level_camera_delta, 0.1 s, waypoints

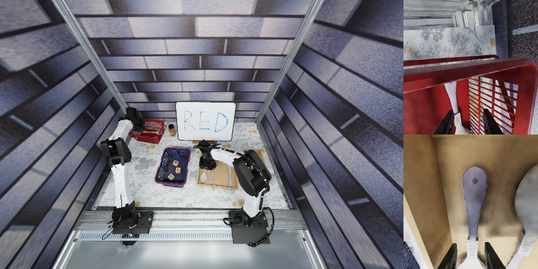R 21 768 333, -18 98 2, 98 18 -11, 34. L -488 716 666, -12 83 55, 17 -53 83, 36. Camera 799, 0 77 63, 100 0 0

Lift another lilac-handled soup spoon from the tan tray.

R502509495499499499499 L502502500501500500501
